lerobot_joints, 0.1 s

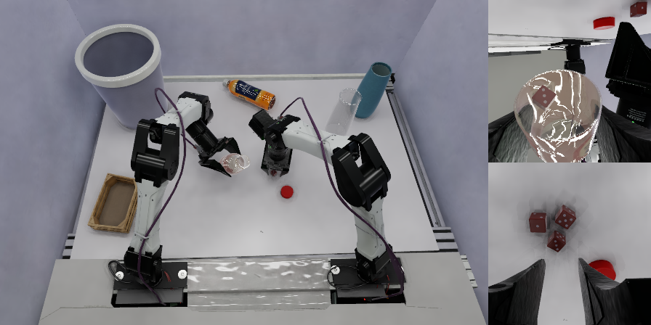R joints 38 118 89 -52 11 51, 319 -65 37, 22 -8 -97, -24 -97 3, 35. L joints -17 135 107 -88 46 -51, 297 68 109, -51 -60 -61, 73 -68 6, 60. Camera -171 49 956, 50 -1 -87, -2 -100 0
{"right_j1.pos": 38.1, "right_j2.pos": 118.4, "right_j3.pos": 88.7, "right_j4.pos": -52.2, "right_j5.pos": 10.8, "right_j6.pos": 50.9, "right_grip.pos": 41, "left_j1.pos": -17.0, "left_j2.pos": 135.4, "left_j3.pos": 106.5, "left_j4.pos": -88.2, "left_j5.pos": 46.4, "left_j6.pos": -50.9, "left_grip.pos": 69}

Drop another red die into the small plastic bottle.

{"right_j1.pos": 37.5, "right_j2.pos": 119.8, "right_j3.pos": 88.4, "right_j4.pos": -49.6, "right_j5.pos": 11.2, "right_j6.pos": 52.2, "right_grip.pos": 42, "left_j1.pos": -17.0, "left_j2.pos": 135.4, "left_j3.pos": 106.5, "left_j4.pos": -88.2, "left_j5.pos": 46.4, "left_j6.pos": -50.9, "left_grip.pos": 65}
